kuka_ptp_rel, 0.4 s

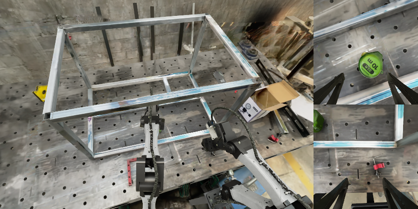R joints 3 63 53 -56 2 7, 251 -201 141, 40 -1 -92, -7 -100 -2, 73. L joints -18 119 97 -43 2 5, 473 48 95, 40 -17 -90, -40 -91 -1, 93. Camera 58 188 954, 52 -20 -83, -31 -95 3

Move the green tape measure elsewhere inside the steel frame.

R: PTP_REL {A1 0.25, A2 -0.05, A3 -0.06, A4 0.11, A5 0.38, A6 0.09}
R: GRIP(73.7)
L: PTP_REL {A1 -0.04, A2 1.76, A3 1.99, A4 -0.92, A5 0.27, A6 0.27}
